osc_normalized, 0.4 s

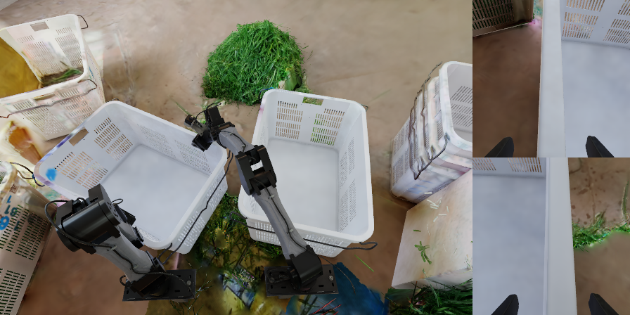R 583 135 329, 38 60 -70, 87 -49 5, 62. L 211 415 340, 46 60 -65, 86 -49 16, 62. Camera -112 -24 1230, 55 -1 -84, -3 -100 -1

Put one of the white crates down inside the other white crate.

[0.003, 0.002, 0.003, 0.000, 0.000, 0.000, -0.36, 0.000, 0.000, -0.003, 0.000, 0.000, 0.000, -0.34]
